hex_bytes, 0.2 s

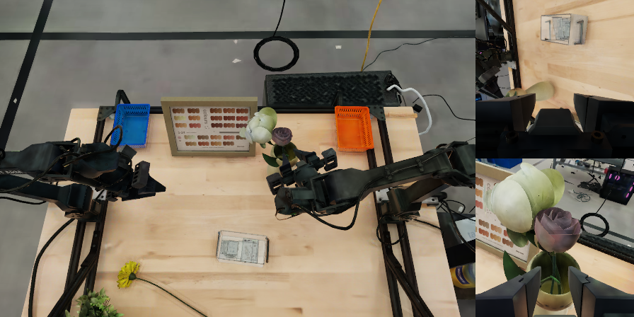R 125 821 374, -31 46 84, 91 -10 39, 26. L -211 792 265, 75 66 -4, -66 75 3, 45. Camera 1047, -1 91 40, 100 1 0

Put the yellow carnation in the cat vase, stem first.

7BB8FA7738437968F2AC98008008008008008006E2
